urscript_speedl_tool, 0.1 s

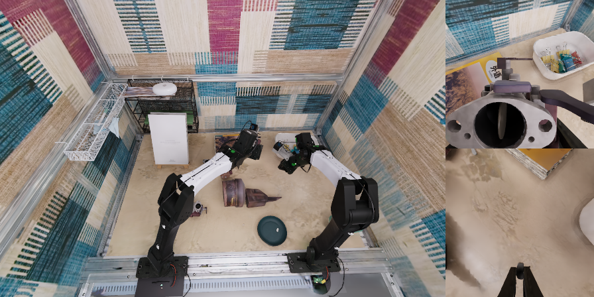R 279 787 516, -35 88 32, 71 2 71, 7. L 134 688 566, 42 57 70, 88 -8 -47, 67. Camera 895, -1 78 63, 100 1 0

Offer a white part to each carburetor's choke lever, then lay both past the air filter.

speedl(in_tool([-0.068, 0.046, 0.037, -0.05, 0.01, -0.01]), a=5) # right
rq_move(255) # right
speedl(in_tool([-0.131, -0.014, 0.187, 0.12, -0.82, -0.04]), a=5) # left
rq_move(111) # left
